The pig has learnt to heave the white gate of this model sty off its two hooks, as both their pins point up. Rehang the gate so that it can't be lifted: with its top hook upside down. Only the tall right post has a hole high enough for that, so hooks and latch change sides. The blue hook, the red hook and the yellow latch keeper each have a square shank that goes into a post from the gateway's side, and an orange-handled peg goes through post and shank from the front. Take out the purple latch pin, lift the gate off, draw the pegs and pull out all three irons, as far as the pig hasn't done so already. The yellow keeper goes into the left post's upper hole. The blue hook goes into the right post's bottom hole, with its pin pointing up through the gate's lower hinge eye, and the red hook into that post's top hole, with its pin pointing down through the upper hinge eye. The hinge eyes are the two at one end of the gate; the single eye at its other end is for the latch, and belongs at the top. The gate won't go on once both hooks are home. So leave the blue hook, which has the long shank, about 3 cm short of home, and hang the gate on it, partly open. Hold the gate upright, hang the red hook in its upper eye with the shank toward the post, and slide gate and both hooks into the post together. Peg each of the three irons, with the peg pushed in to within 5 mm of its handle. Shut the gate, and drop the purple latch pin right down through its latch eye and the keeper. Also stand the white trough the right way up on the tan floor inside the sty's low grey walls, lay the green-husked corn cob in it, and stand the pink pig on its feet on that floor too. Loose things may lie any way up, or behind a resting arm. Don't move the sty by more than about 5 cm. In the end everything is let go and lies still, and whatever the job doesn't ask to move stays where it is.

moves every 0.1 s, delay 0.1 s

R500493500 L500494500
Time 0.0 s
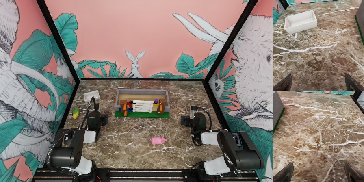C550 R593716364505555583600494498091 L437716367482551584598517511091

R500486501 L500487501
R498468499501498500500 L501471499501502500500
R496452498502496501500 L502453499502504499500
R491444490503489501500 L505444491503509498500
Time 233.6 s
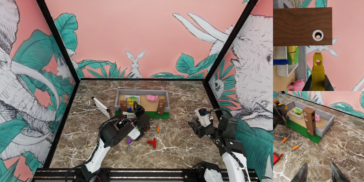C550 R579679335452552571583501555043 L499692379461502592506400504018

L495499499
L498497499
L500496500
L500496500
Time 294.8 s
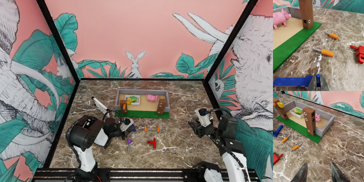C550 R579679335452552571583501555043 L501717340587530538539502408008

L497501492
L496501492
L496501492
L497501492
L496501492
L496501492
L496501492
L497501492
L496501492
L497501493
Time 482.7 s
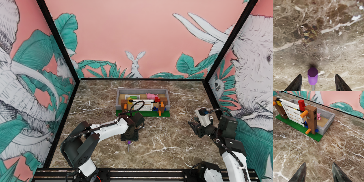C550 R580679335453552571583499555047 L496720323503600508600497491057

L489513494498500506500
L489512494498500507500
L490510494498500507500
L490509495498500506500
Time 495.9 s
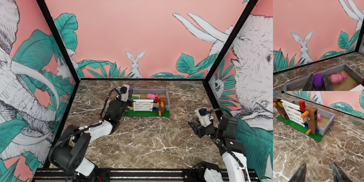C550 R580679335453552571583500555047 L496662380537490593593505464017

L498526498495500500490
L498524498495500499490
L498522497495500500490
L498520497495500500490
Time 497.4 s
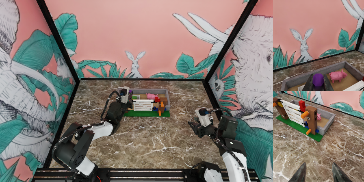C550 R580679335453552571583500555047 L496666380537491593593504464017

L499511499496500500490
L499511499496500500490
L499511499497500500490
L499511499497500501490
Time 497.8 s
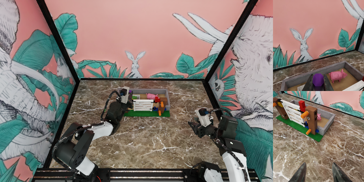C550 R580679335453552571583500555047 L496666380537492593593504464017

L499512499497500501490
L499511499497500501490
L499511499496500501490
L499511499497500500490
L499511499497500501490
L499511499497500501490
L499511498497500501490
L499511498496500500490
L499511499497500500490
L499511499497500501490
L499511498497500501490
L499511498497500501490
L499511499497500501490
L499511498497500501490
L499511498497500501490
L499511498497500501490
L499511498497500501490
L499511498497500501490
L499510499497500500490
L500507500
L500505500
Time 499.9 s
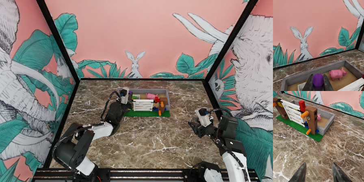C550 R580679335453552571583500555047 L496668380537493593593504463017

L500504500
L500503500
L500504500
L500504500
L500504500
L500504500
L500503500
L500503500
L500502500
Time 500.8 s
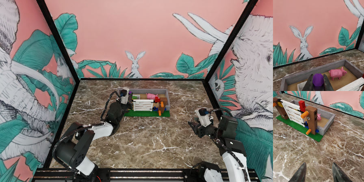C550 R580679335453552571583500555047 L496668380537493593593503463017

L500502500
L500505501494500502490
L501507501489500504490
L500506501490500504490
L501495501494500502490
L501495501497500502490
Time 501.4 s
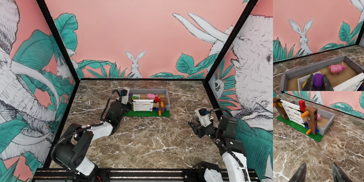C550 R580679335453552571583500555047 L496671380537502593593503463017

L501495501
L500495501
L500495501
L500495501
L501495501
L501495501
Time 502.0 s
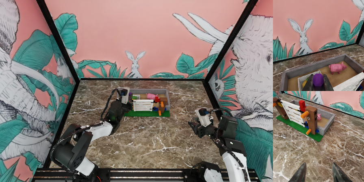C550 R580679335453552571583500555047 L496671380537503593593503463017

L500495500
L500495500
L500495500
L500494500
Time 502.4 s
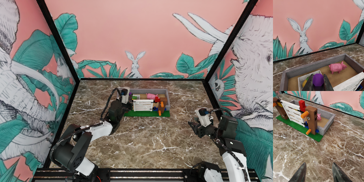C550 R580679335453552571583500555047 L496671380537504593593503463017

L500495500
L500495500
L500494501
L501493500
L501493500
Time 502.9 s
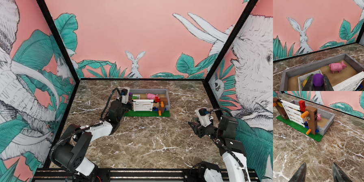C550 R580679335453552571583500555047 L496672380536505593593503463017

L501491500
L501491500
L501490500
L501490501
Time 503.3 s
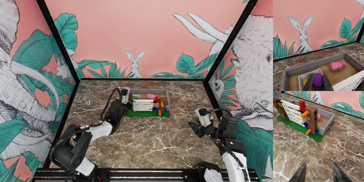C550 R580679335453552571583500555047 L496673380536506593593503463017

L501490501
L501489501
L501489501
L501489501
L501489501
L501489500
L501489500
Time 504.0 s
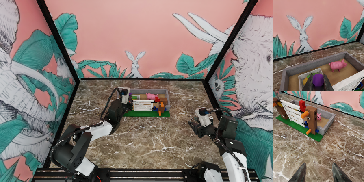C550 R580679335453552571583500555047 L496673380536506593593504463017

L501490500
L501492500
L501493500
L501493500
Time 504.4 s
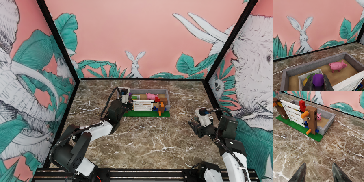C550 R580679335453552571583500555047 L496672380536506593593503463017

L501493500
L501493500
L501493500
L501493500
L501494500
L501495500
L501496500
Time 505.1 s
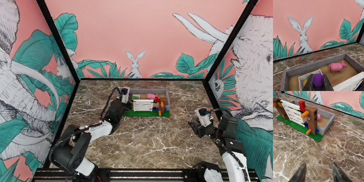C550 R580679335453552571583500555047 L496671380536505593593503463017

L501496500
L501496500
L501496500
L501496500
L501496500
L501496500
L500497500
L500498499
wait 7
L499498500
L499497500
L499494500
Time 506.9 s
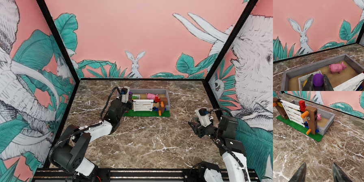C550 R580679335453552571583500555047 L496670380536504593593503463017

L500491499
L500493499
L500496499
hold
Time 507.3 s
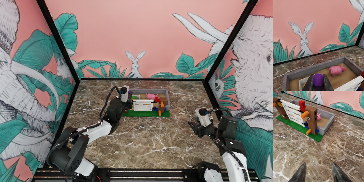C550 R580679335453552571583500555047 L495666380536501593593503464017

L500505501497500501490
L500506501497500501490
L501505501497500501490
L501505501
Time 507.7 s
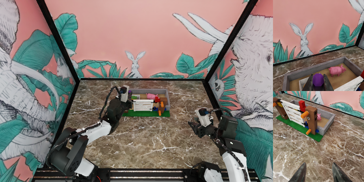C550 R580679335453552571583500555047 L495666379536502593593503464017

L501505501
L500504501
L501504501
L501504501
L501503501
L500504501
L500504502
L500503501
L501503501
L501503501
L501503501
L501504501
L501503501
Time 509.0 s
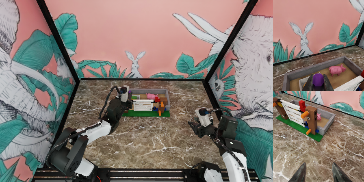C550 R580679335453552571583500555047 L495666380536502593593503463017

L501503501
L500503501
L501503501
L500503501
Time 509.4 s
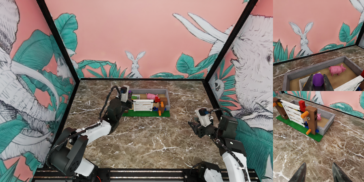C550 R580679335453552571583500555047 L495666380536503593593503463017

L501503501
L500503501
L501503501
L500503501
L501503501
L501503501
L501503501
L500503501
L500504501
L500503501
L501503500
L501503500
L501503500
L500505501499500501490
L501508501498500502490
L502510501498500503490
L502513501498500504490
L502513502498500503490
L501513502498500503490
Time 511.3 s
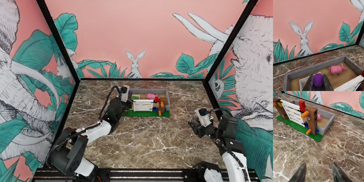C550 R580679335453552571583500555047 L495666380536503593593504463017

L502513502498500503490
L502513502498500502490
L502513502497500502490
L501513502497500502490
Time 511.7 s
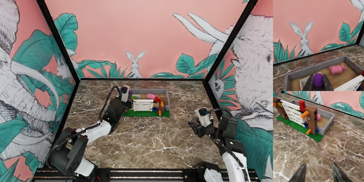C550 R580679335453552571583500555047 L495666380536503593593505463017

L502513502497500502490
L502513502497500502490
L502513502497500502490
L501513502497500502490
L501513502497500502490
L501511501
L501510501
L501510501
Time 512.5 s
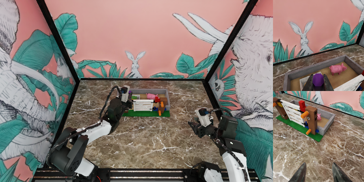C550 R580679335453552571583500555047 L495667380536504593593505463017

L501510501
L501510501
L501510501
L501509501
L501507501
L500504500
hold
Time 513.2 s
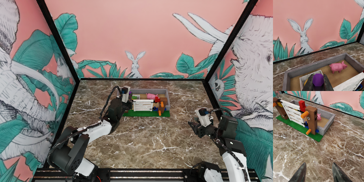C550 R580679335453552571583500555047 L496670380536506593593505463017

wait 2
L500503499
L500505498
L500508498
L500510497
L499510497
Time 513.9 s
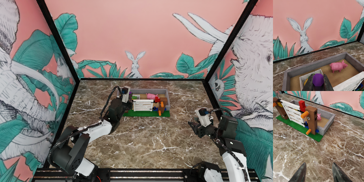C550 R580679335453552571583500555047 L496671380536507593593506463017

L499509497
L499508497
L499507497
L498508497
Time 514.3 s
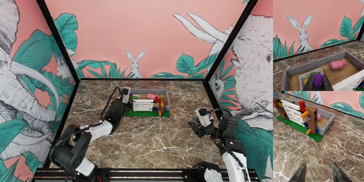C550 R580679335453552571583500555047 L496673380536507593593506463017

L499508497
L499509497
L499509497
L499509497
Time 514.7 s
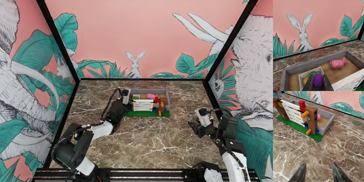C550 R580679335453552571583500555047 L496676380536508593593506463017

L499508496
L498508496
L498508496
L499509497
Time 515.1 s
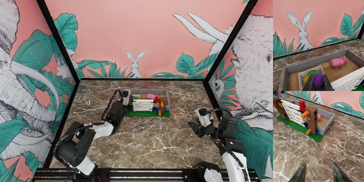C550 R580679335453552571583500555047 L496678380536508593593506463017

L499509497
L499508497
L499509497
L499508497
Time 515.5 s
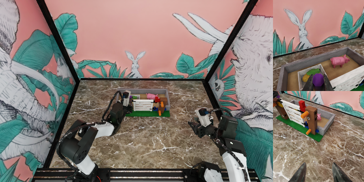C550 R580679335453552571583500555047 L496681380536508593593506463017

L499508497
L499507497
L499506497
L499505496
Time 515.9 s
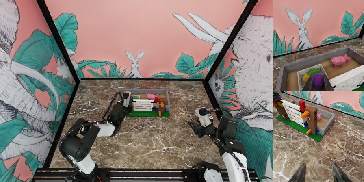C550 R580679335453552571583500555047 L496682381536506593593506464017

L499505496
L499506496
L499505496
L499505496
L499505496
L499505496
L499505496
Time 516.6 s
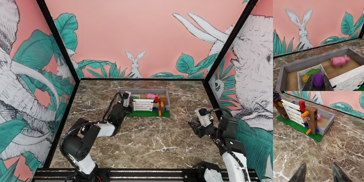C550 R580679335453552571583500555047 L496682381536506593593506464017

L499504497
L500501498
hold
hold
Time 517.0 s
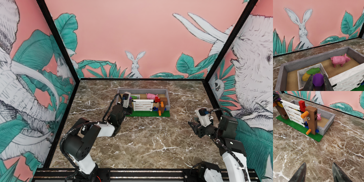C550 R580679335453552571583500555047 L496683380536506593593506464017

hold
hold
hold
hold
L500501500500500500533
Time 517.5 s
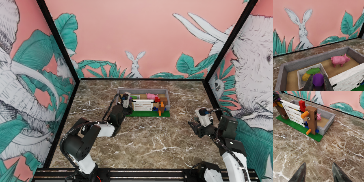C550 R580679335453552571583500555047 L496683380536506593593506463017

L500500500500500500533
L500500500500500500526
hold
L499498497
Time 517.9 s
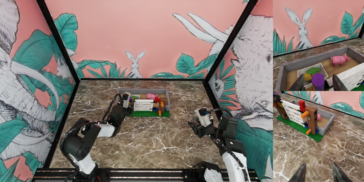C550 R580679335453552571583500555047 L496683380536506593593506463049

L498495494
L495489487
L493479482
L486473476500500500500
L481475474498499501500
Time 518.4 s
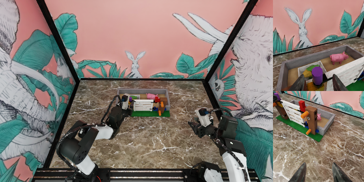C550 R580679335453552571583500555047 L494680375537505593593506463049

L472487473494499503500
L467499473490500505500
L469509479489500506500
L468514478487501507500
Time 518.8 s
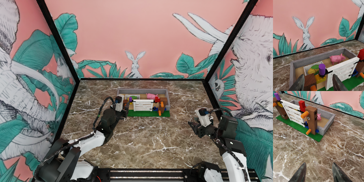C550 R580679335453552571583500555047 L485672367536506593593505464049

L468518476485502508500
L466518474485502508500
L466517472485503507500
L466522471483504508500
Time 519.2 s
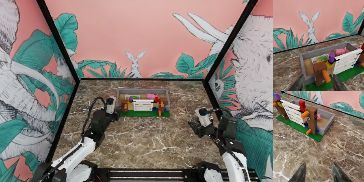C550 R580679335453552571583500555047 L474672360535514593593507464049

L468524471483504508500
L470524469482505508500
L471521467482506507500
L472516468484506506500
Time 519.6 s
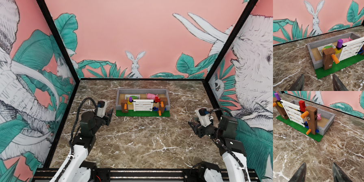C550 R580679335453552571583500555047 L461677353532529590593508464049

L478508470487507504500
L486502473490508503500
L491501476491508502500
L494499479493507501500
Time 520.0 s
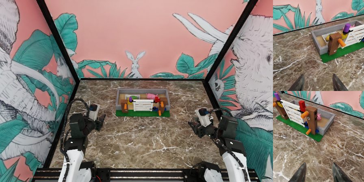C550 R580679335453552571583500555047 L451680346532540586592508462049

L496497482494506501500
L498496484496505501500
L501494488498505500500
L500493489498504500500
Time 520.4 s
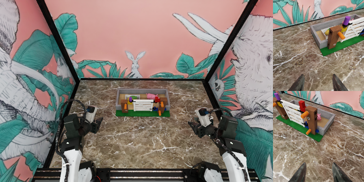C550 R580679335453552571583500555047 L449681343534544583591507460049

L498492490498503500500
L496491490
L496491489
L499492490499503500500
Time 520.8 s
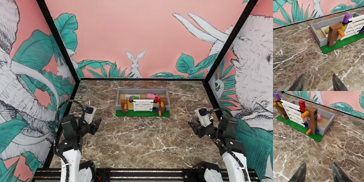C550 R580679335453552571583500555047 L447681341534545583591507459049

L502492492499503499500
L504491494499503499500
L503491494
L503490495
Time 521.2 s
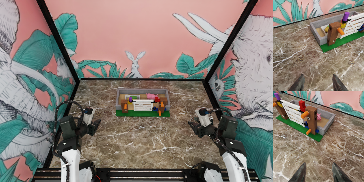C550 R580679335453552571583500555047 L447681340535546582590507458049

L502490495
L502490496
L502490496
L502490496
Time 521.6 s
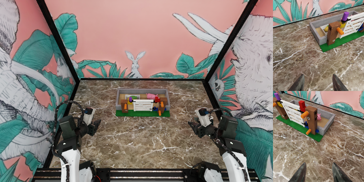C550 R580679335453552571583500555047 L447681340535546581590506458049

L502490496
L502490496
L502492497
L501497497
L501500498
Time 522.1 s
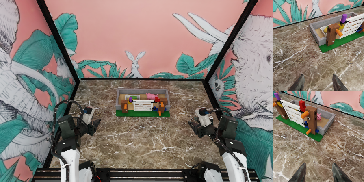C550 R580679335453552571583500555047 L447679339536546581590506457049

hold
hold
hold
hold
hold
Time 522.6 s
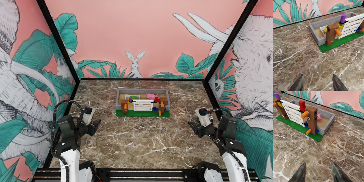C550 R580679335453552571583500555047 L447679339536546581590506457049

hold
hold
hold
hold
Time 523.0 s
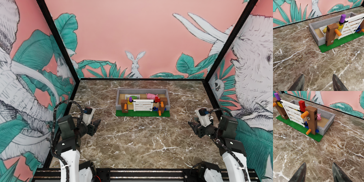C550 R580679335453552571583500555047 L447679339536546581590506457049

hold
hold
hold
hold
